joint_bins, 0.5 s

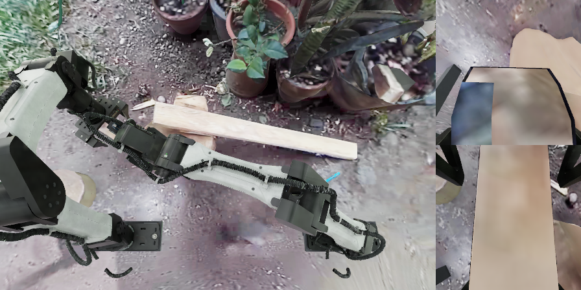R joints 68 139 120 -35 6 8, 241 257 338, 32 52 -79, 86 -52 0, 52. L joints 11 104 77 -72 8 -47, 292 340 340, -12 -17 -98, 85 -53 -1, 94. Camera 65 46 972, 28 0 -96, 0 -100 0

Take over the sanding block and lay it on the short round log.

128 128 128 128 128 128 32 128 129 128 127 129 128 41
